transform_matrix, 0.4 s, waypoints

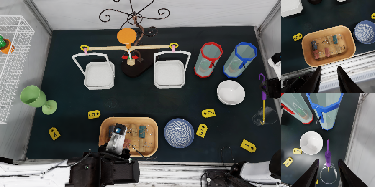R 339 -439 169, 45 13 -88, 26 -96 -1, 44. L 93 120 168, 48 -13 -87, -27 -96 0, 36. Camera 9 0 876, 39 7 -92, 2 -100 -7
right matrix: 0.851 0.263 0.455 0.339 0.229 -0.965 0.130 -0.439 0.473 -0.006 -0.881 0.169; gripper: 0.044
left matrix: 0.836 -0.266 0.479 0.093 -0.233 -0.964 -0.129 0.120 0.496 -0.004 -0.868 0.168; gripper: 0.036

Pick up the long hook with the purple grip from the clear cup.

right matrix: 0.855 0.250 0.454 0.346 0.225 -0.968 0.110 -0.438 0.467 0.008 -0.884 0.151; gripper: 0.045
left matrix: 0.836 -0.266 0.480 0.093 -0.233 -0.964 -0.129 0.120 0.497 -0.004 -0.868 0.168
